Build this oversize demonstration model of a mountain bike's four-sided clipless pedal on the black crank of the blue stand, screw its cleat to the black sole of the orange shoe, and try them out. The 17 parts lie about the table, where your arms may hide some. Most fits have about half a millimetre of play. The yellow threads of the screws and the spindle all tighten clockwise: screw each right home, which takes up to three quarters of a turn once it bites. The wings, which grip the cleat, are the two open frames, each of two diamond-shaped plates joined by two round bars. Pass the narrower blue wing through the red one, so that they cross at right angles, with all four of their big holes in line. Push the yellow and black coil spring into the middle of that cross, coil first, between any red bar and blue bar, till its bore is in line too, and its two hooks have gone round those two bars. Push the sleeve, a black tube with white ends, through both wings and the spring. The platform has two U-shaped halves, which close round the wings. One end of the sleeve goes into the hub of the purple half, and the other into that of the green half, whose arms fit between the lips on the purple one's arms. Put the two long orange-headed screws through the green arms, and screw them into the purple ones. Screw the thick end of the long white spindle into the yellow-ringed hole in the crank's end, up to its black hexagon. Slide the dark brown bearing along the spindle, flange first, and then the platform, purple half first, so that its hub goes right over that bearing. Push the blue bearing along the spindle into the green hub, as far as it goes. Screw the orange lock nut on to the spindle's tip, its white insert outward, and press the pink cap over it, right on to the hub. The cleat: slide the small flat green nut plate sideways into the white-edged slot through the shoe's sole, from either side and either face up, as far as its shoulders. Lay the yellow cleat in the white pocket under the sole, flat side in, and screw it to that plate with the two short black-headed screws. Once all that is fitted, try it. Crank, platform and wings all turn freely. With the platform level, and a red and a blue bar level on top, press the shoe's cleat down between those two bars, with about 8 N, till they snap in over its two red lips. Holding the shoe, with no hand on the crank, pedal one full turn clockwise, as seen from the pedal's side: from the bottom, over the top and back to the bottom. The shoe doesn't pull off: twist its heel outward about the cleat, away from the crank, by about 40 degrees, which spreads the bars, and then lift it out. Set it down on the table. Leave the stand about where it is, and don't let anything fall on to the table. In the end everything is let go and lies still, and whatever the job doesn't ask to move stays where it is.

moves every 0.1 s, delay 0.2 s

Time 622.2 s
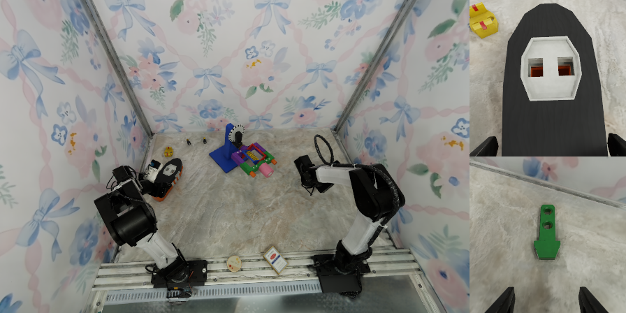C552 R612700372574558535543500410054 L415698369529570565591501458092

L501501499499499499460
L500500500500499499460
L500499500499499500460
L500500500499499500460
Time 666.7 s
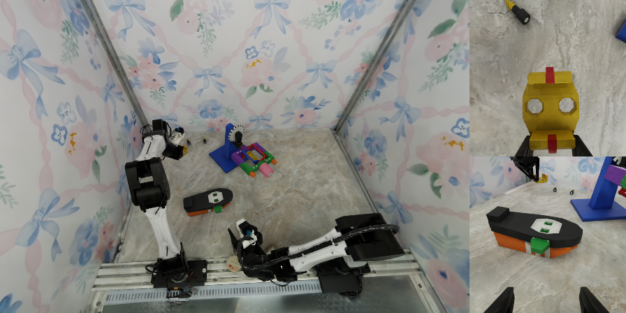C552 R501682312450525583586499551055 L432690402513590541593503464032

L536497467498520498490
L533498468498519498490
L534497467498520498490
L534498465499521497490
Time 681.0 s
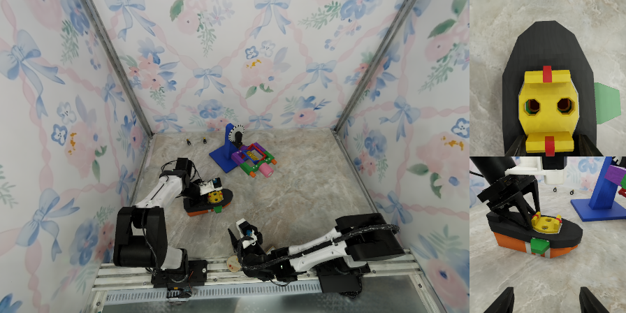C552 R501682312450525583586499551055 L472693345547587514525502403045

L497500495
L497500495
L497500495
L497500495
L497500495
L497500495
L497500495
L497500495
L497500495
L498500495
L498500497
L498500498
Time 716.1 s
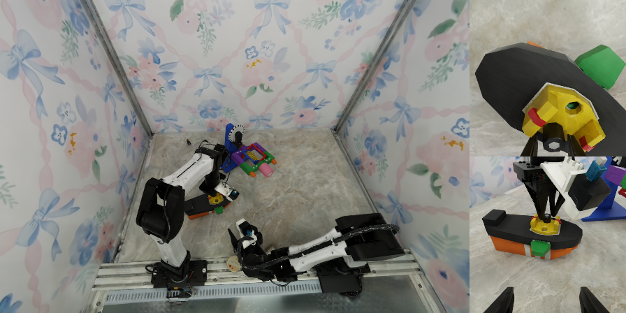C552 R501682312450525583586499551056 L478690349498600499456498410025

L501492503503419499500
L502492505503418499500
L502491505504418499500
L502492506504418499500
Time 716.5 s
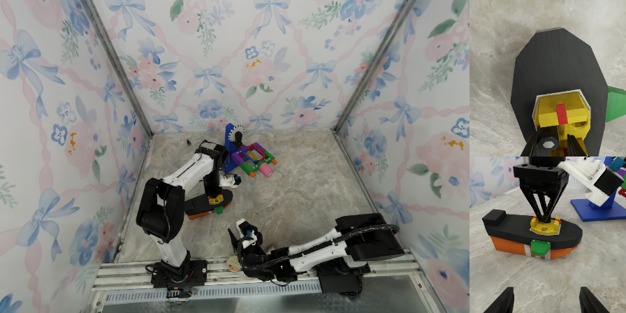C552 R501682312450525583586499551056 L477690348498600497530497405025

L502492507504418499500
L503492508505418498500
L502492507504441498500
L501492506503463499500
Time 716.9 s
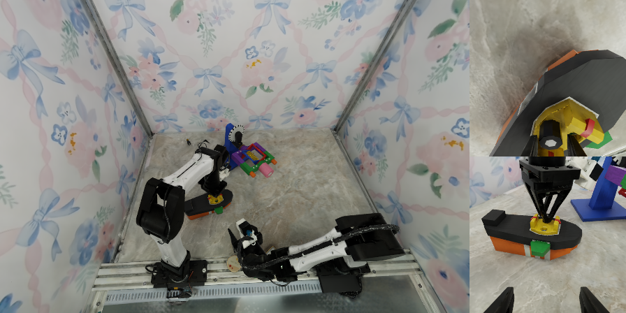C552 R501682312450525583586499551056 L478690348498600497588500453025

L501492505503481499500
L501492506503490499500
L501492507504495499500
L500492507504498499500
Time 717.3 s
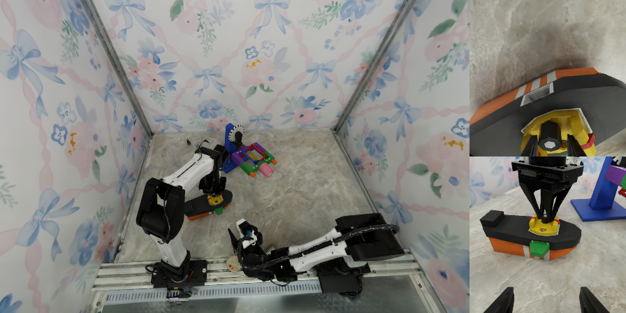C552 R501682312450525583586499551056 L479690347499600496600501491024

L501492507504499499500
L500492507504500499500
L500493506503501499500
L500495504
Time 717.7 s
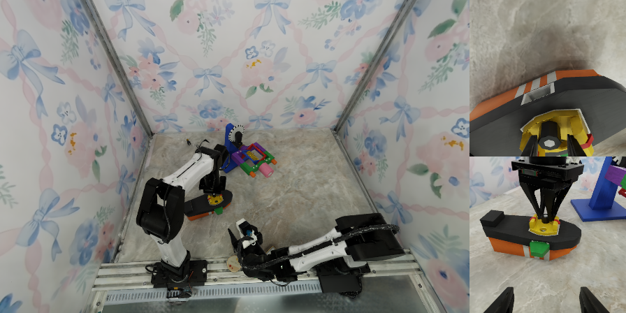C552 R501682312450525583586499551056 L479689348499600497600500494024

L501496503
L500498502
hold
hold
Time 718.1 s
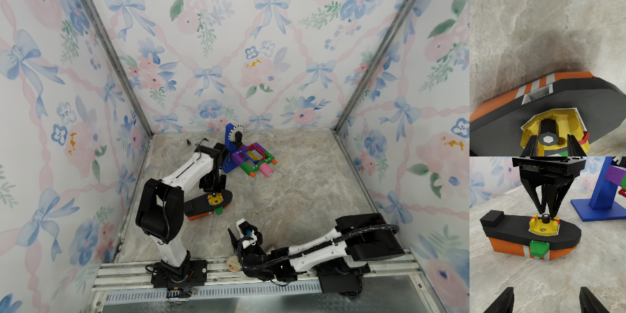C552 R501682312450525583586499551056 L479688349500600498600500494024

hold
L498502501
L497504501500499501500
L496506500
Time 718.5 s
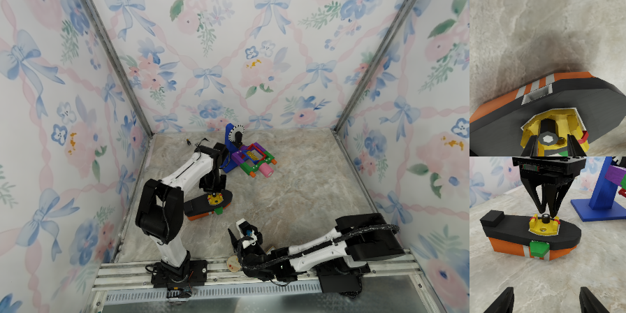C552 R501682312450525583586499551056 L479688349500600499600500493024

L495508499
L494508498
L494508497
L494507496
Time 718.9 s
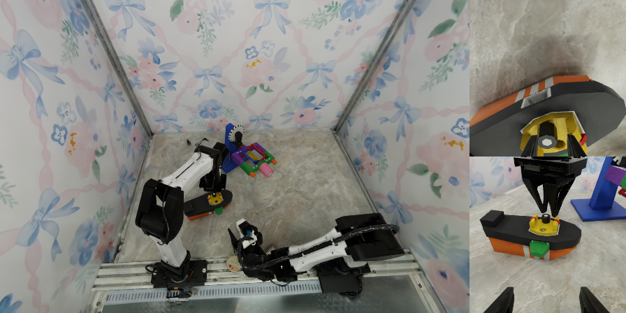C552 R501682312450525583586499551056 L480688350501600500600499493024

L495506496
L495506496
L495506496
L495506496
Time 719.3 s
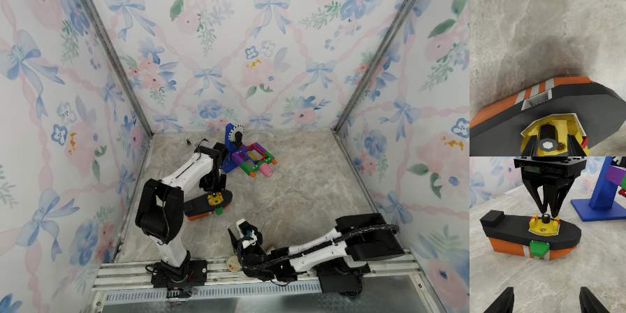C552 R501682312450525583586499551056 L479688350501600501600499493024

L495506496
L496505496
L499503498
hold
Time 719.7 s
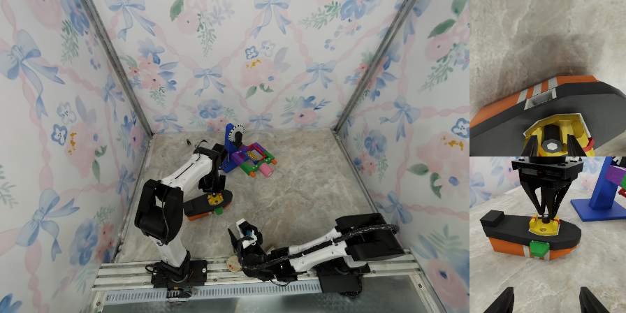C552 R501682312450525583586499551056 L478689349500600500600500494024

hold
L501501500499501500495
L501501499499501500495
L501501500500500500495
L501501500500500500495
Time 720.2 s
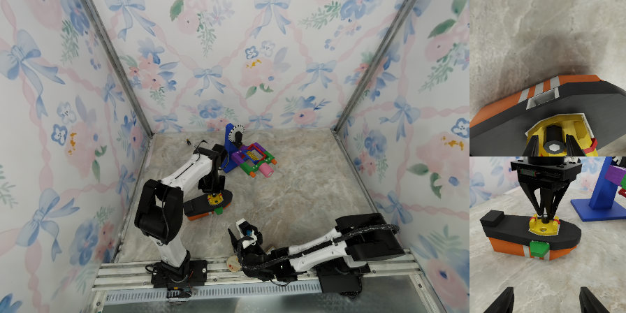C552 R501682312450525583586499551056 L478690349500600500600500494022

L500501500500500500495
L500501500500501500495
L500501500500500500495
L500500500500500500495
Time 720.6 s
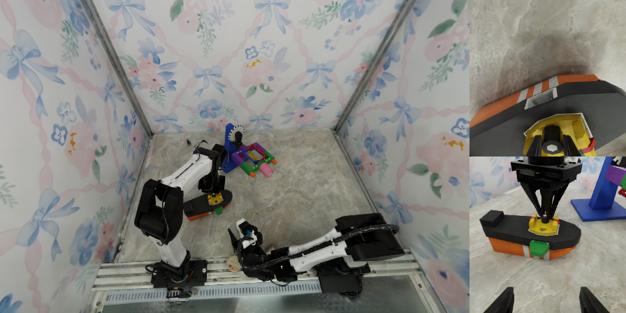C552 R501682312450525583586499551056 L478690349500600500600500494018

L500500500500500500508
hold
hold
hold
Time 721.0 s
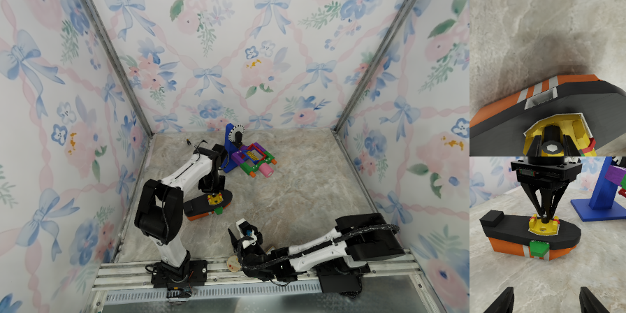C552 R501682312450525583586499551056 L478690349500600500600500494018

L500501500500522500500
L500501500500544501500
L500501500500562501500
L500501500500571501500
L499501500500576501500
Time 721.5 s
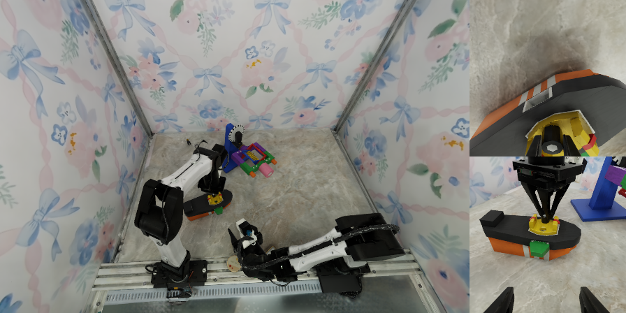C552 R501682312450525583586499551056 L478690349500600500596500473018

L499501500500578502500
L499501500500580501500
L500501500500581501500
L500501500500559501500
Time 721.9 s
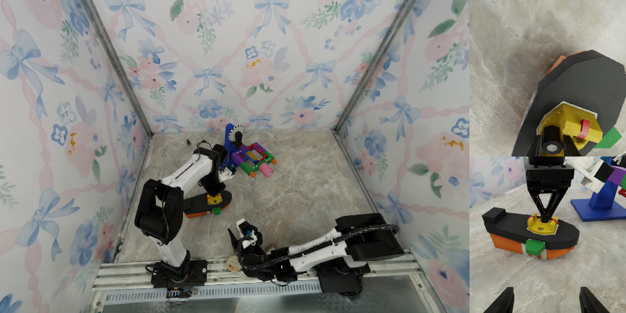C552 R501682312450525583586499551056 L478690349500600500557500418018

L501501500500538500500
L501501499499520499500
L501501499499511499500
L502501499499507499500
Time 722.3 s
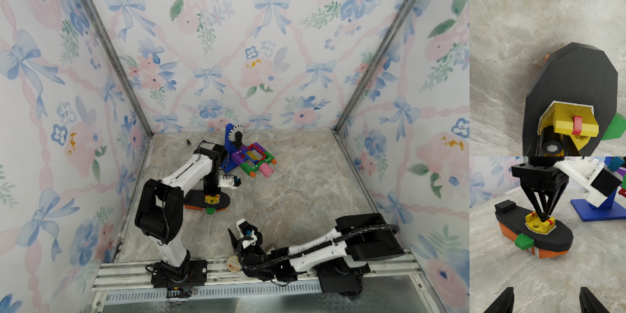C552 R501682312450525583586499551056 L477690349499600500507500400018

L501501499500504499500
hold
hold
hold
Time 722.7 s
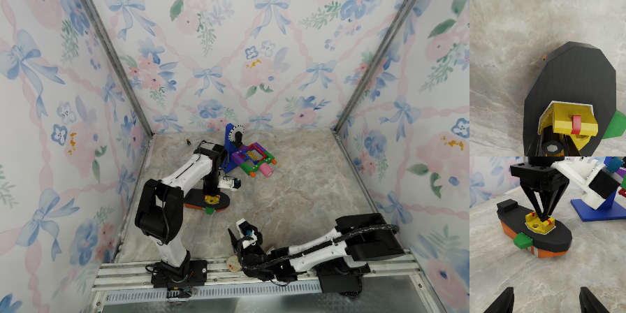C552 R501682312450525583586499551056 L477690349498600500500500400018

hold
L501500500500499499514
L501501500500499499507
hold
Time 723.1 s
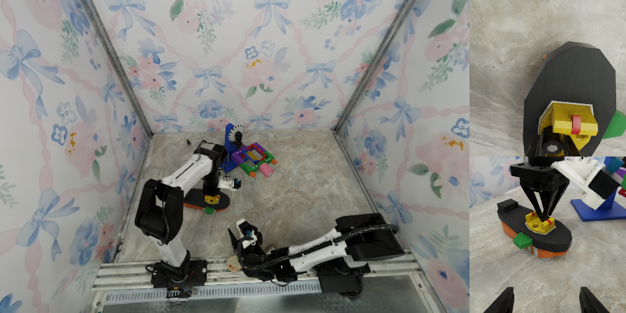C552 R501682312450525583586499551056 L477690349498600500499500400020

L502497502
L502497502
L502497501
L501497501
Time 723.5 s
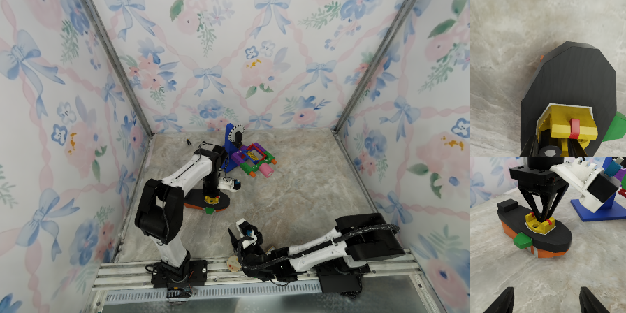C552 R501682312450525583586499551056 L477691349498600499498499400025

L501490501
L501483502
L499477505503496500500
L497476507504493500500
L493483511507487500518
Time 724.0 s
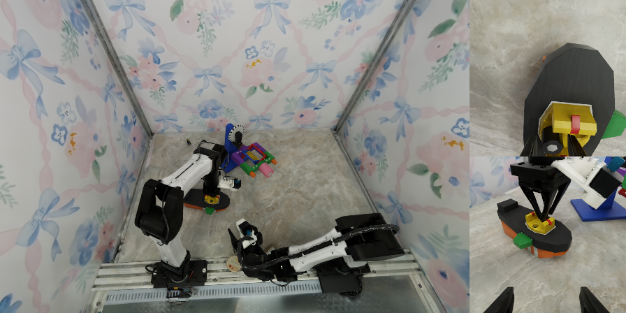C552 R501682312450525583586499551056 L477689350499600500499500400025

L490487516511482500518
L488491521515479500510
L488494525517477500500
L487498525517476499500
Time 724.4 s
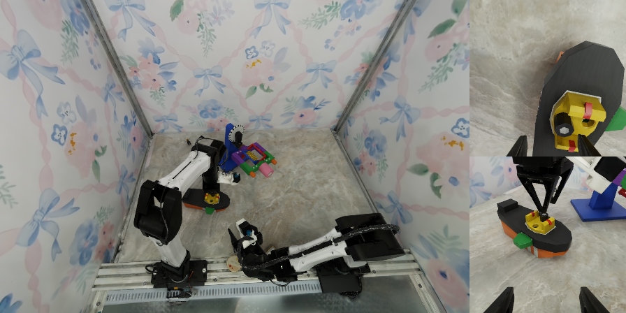C552 R501682312450525583586499551056 L476685353500600505510505401042

L487499527518475498500
L487498528519475498500
L487495528520475497500
L487492529521475496500
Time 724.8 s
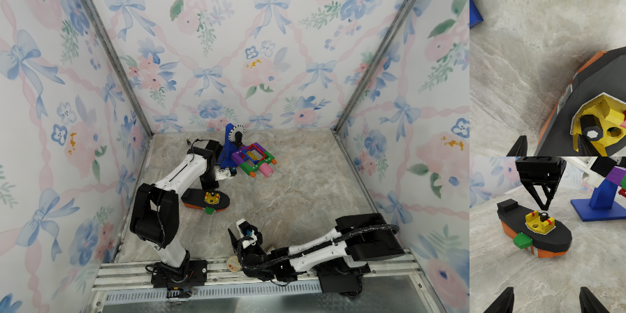C552 R501682312450525583586499551056 L473687358498599516531516406042

L486491529521475496500
L486490529521475495500
L486489529521476494500
L486488529521476494500
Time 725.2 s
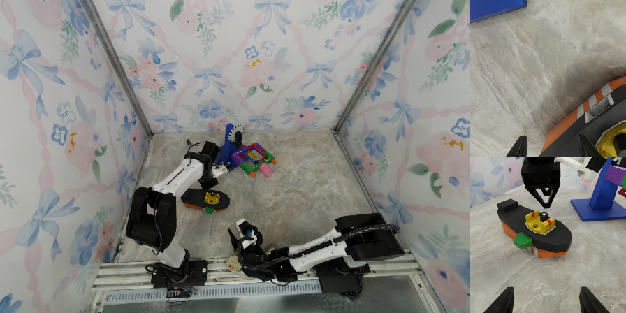C552 R501682312450525583586499551056 L470688363495595530551528419042

L486487531522476493500
L487486536522476493500
L486487541523475492500
L487488548523475492500
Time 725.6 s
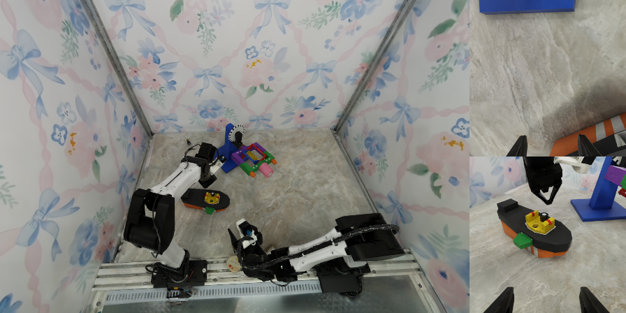C552 R501682312450525583586499551056 L466688369492591542568535436042

L488493553522476492500
L488499555520477492500
L488497558521477491500
L491488549520482493500
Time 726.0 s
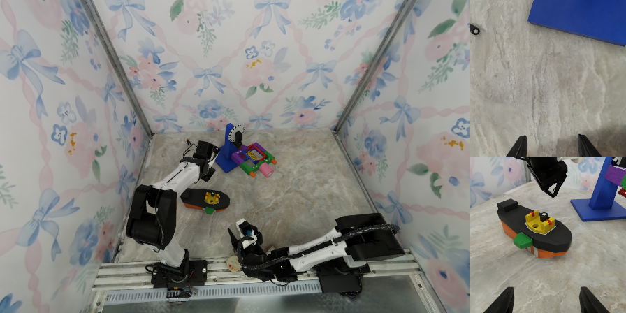C552 R501682312450525583586499552056 L463689380488584553582538458042

L490485550521482493500
L488486552522481492500
L489488544519484494500
L486491544519483493500
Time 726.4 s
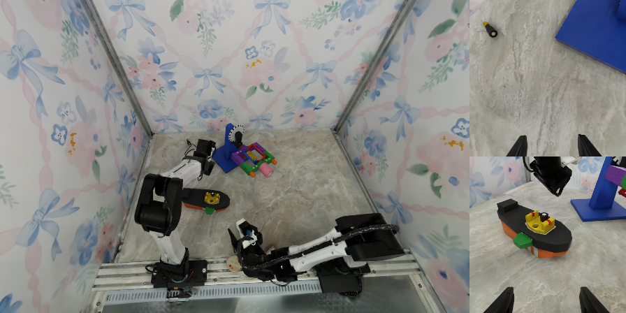C552 R501682312450525583586499552056 L460692392484578561590537476042

L485491546520482492500
L482492553523480490500
L480494553524478489500
L478495550525478489500
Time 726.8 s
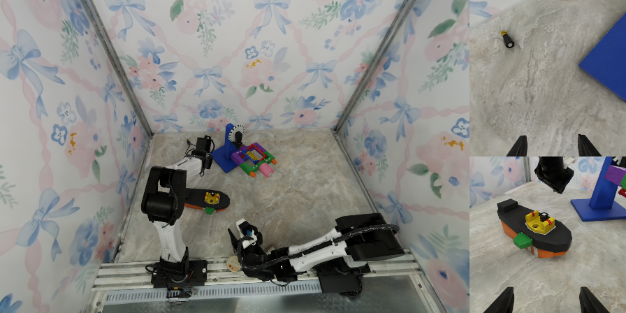C552 R501682312450525583586499552056 L457694403480572567594532494042

L478493548526478489500
L483487537522483492500
L483486533521485492500
L483485530520486493500
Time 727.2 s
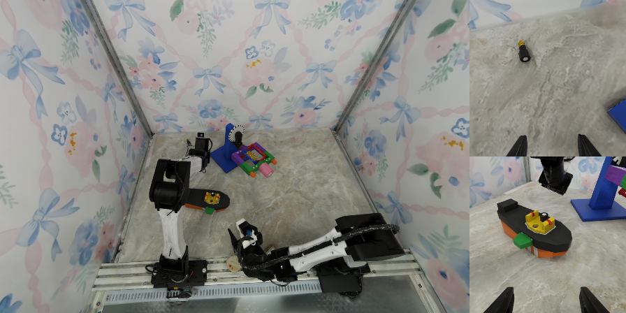C552 R501682312450525583586499552056 L451700414474563573596523515042

L483488530520486493500
L485491523516488495500
L487491519515489496500
L488489517514490496500
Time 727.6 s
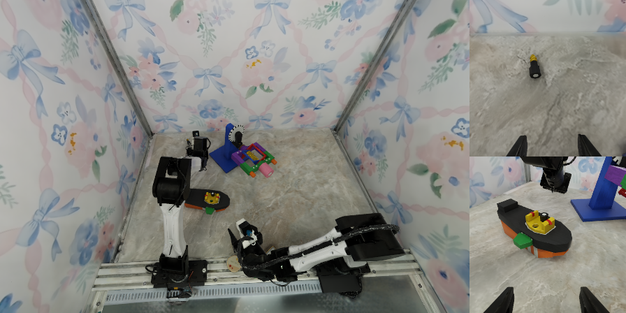C552 R501682312450525583586499552056 L448701421470556577595514527042

L487488517514490496500
L487489516513491497500
L487490515512491497500
L488491514512492497500
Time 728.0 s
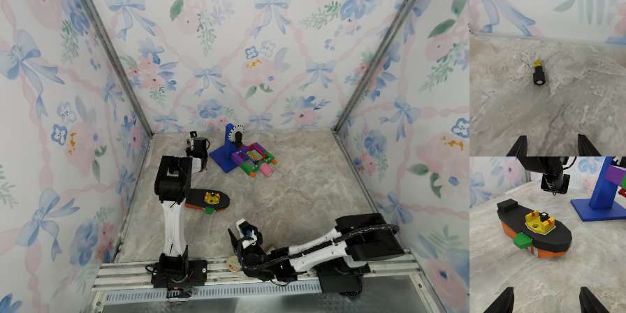C552 R501682312450525583586499552056 L446702424467552579594508534042

L488492514511492497500
L489491512510493498500
L491490510509494499500
L493488508508494500500
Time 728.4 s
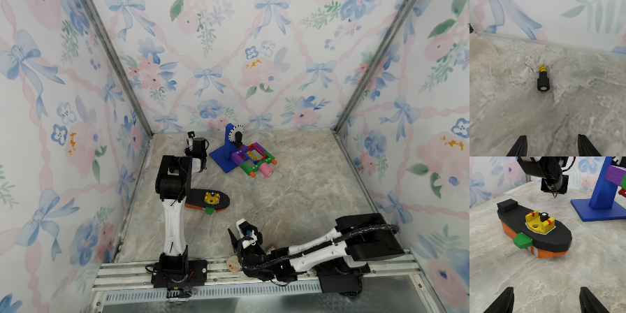C552 R501682312450525583586499552056 L444703426466549580593503538042

L494488507507495501500
L494489506506495501500
L495490506506496501500
L496492505505496500500
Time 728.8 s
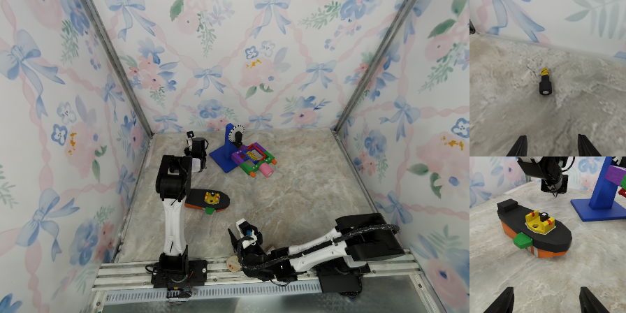C552 R501682312450525583586499552056 L443703427464547581592501540042

L497494503504498500500
L499497501
hold
hold
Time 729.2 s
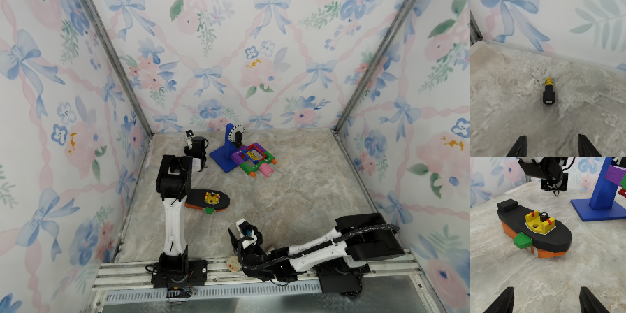C552 R501682312450525583586499552056 L442700428462543582590500543042

L501503499
L501503499
L500503499
L501503499
L501503499
L501503499
L500503499
L496510510
L491516521
L491514520
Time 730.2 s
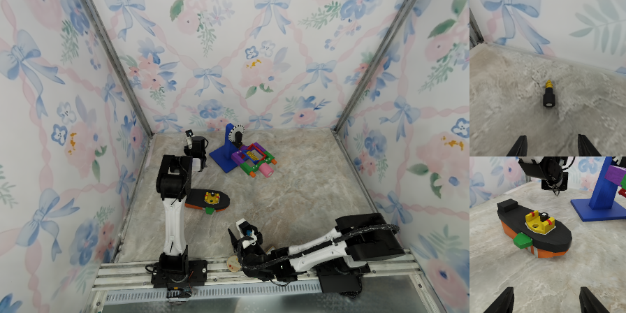C552 R501682312450525583586499552056 L442700429461542582590500543042

L490511520
L491506518
L495501518
L495504515
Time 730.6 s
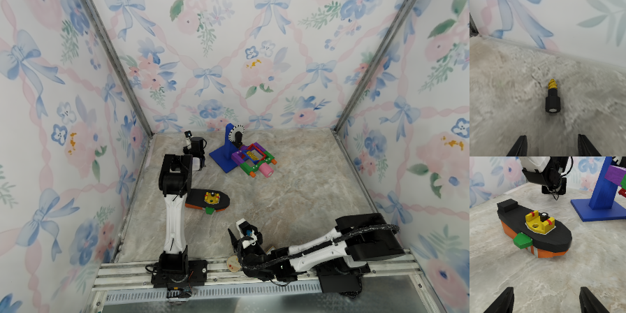C552 R501682312450525583586499552056 L438706434461543581590499544042

L496506512499503501500
L498504510499503501500
L497504509
L497503510
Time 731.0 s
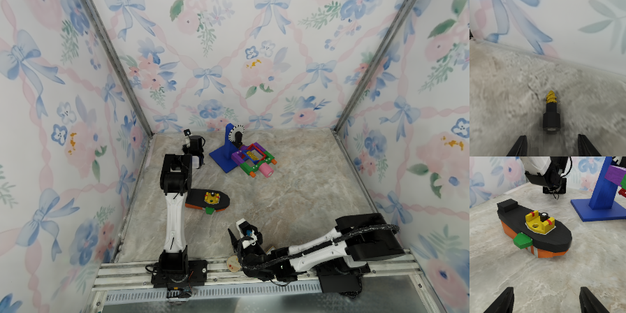C552 R501682312450525583586499552056 L436708438461542582590498544042

L497502511
L498501508
L498502507
L498502508
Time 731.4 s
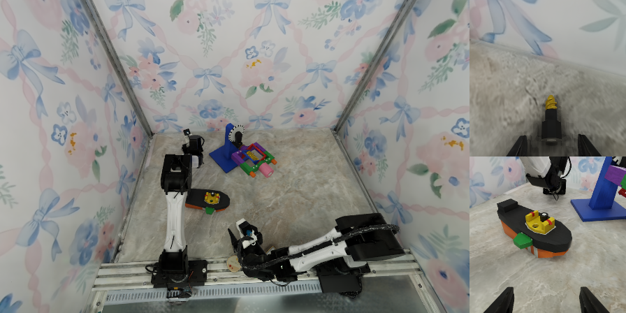C552 R501682312450525583586499552056 L435710441462542582590498543042

L497502509
L496503508
L497502506
L498500504
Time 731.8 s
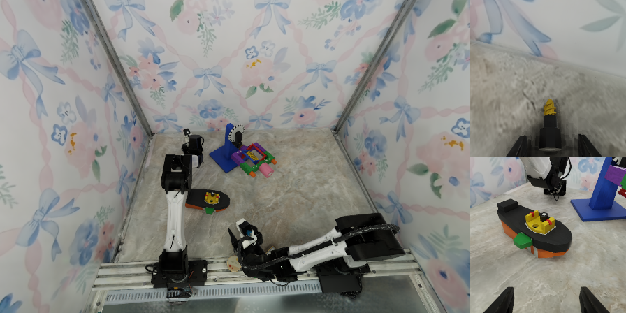C552 R501682312450525583586499552056 L435711443462542582590498543042

L500500503
L500500502
L500499502
L500500502
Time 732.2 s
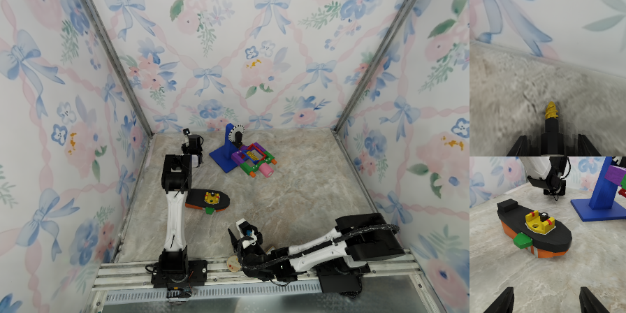C552 R501682312450525583586499552056 L434711443462542582590498543042

hold
hold
hold
hold
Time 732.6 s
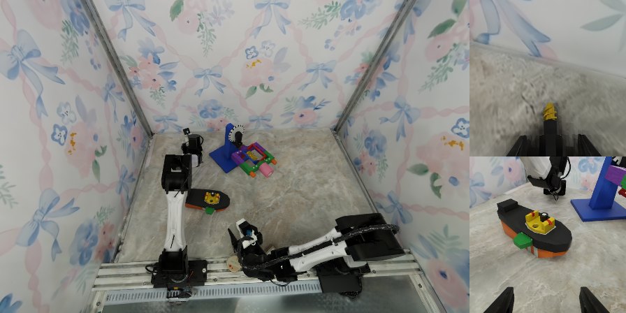C552 R501682312450525583586499552056 L434711444462543582591499542042

hold
hold
L500499500500500500460
L500499500500500500460
